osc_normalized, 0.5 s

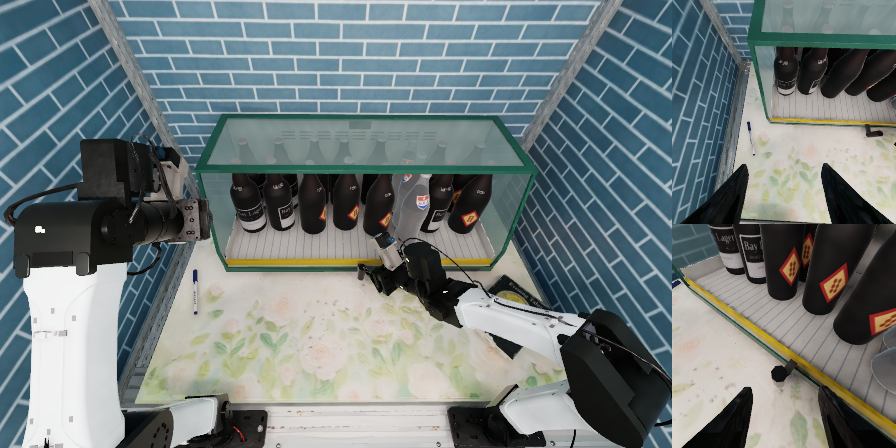R 350 -56 148, 67 53 -52, 63 -78 2, 58. L 288 321 401, 69 4 -72, 5 -100 0, 64. Camera -61 61 798, 65 -2 -76, -1 -100 1

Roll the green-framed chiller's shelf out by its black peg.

[0.107, 0.155, -0.337, -0.123, 0.178, 0.017, -0.07, 0.000, 0.000, 0.000, 0.000, 0.000, 0.000, -0.35]
